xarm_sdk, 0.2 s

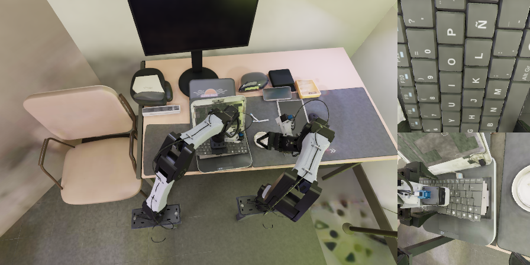R 212 -260 178, 43 56 -70, 2 -79 -61, 92. L 279 -72 59, 2 0 -100, -100 2 -2, 90. Camera -113 38 968, 46 -3 -89, -11 -99 -2
right.set_servo_cartesian([212.2, -259.9, 177.6, -138.9, -20.8, -15.5])
right.set_gripper_position(850)
left.set_servo_cartesian([278.8, -71.5, 58.6, -179.0, 0.0, -91.3])
left.set_gripper_position(826)

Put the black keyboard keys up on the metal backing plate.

right.set_servo_cartesian([212.2, -259.9, 177.6, -138.9, -20.9, -15.4])
left.set_servo_cartesian([275.6, -79.8, 56.2, -179.0, -0.8, -89.2])
left.set_gripper_position(726)
